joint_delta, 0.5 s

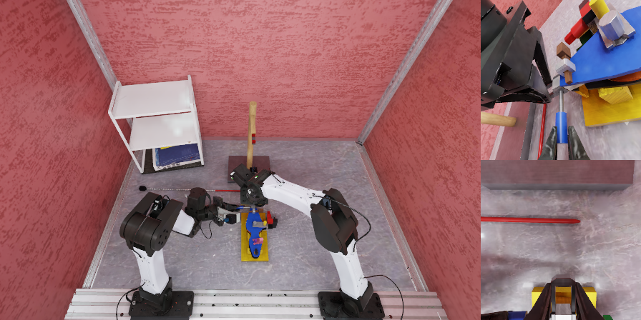R joints 46 124 98 -51 13 43, 357 3 63, 33 -1 -94, 2 -100 1, 24. L joints -19 107 31 48 46 71, 323 69 60, 35 -87 -34, -70 -1 -71, 11. Camera -116 57 901, 63 0 -77, 1 -100 1

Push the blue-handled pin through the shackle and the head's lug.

R500500500500500500489 L493505500515497497489
